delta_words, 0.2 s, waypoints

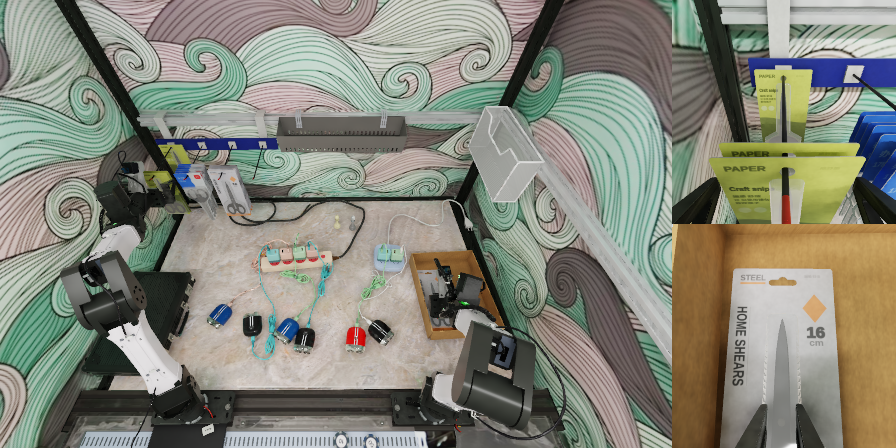R 314 860 395, -2 82 57, 100 0 3, 19. L -577 616 688, 1 16 99, 100 0 -1, 95. Camera 883, -1 77 64, 100 1 0

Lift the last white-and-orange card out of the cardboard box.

R right 1 up 45 away 8 tipaway 2 close 6 L right 2 down 3 near 22 tipaway 0 open 1
